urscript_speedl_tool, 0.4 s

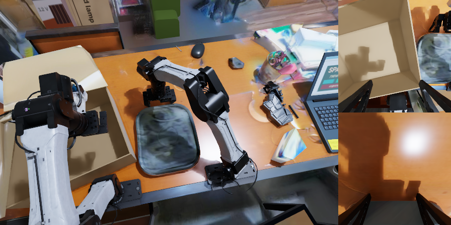R -42 769 407, 1 100 -9, 99 0 16, 95. L -252 557 208, -4 97 23, 98 0 17, 94. Camera 783, 0 90 43, 100 0 0

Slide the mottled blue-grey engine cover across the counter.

speedl(in_tool([-0.126, 0.004, 0.028, -0.01, -0.10, -0.02]), a=5) # right
rq_move(0) # right
speedl(in_tool([0.000, 0.000, 0.000, 0.00, 0.00, 0.00]), a=5) # left
rq_move(0) # left
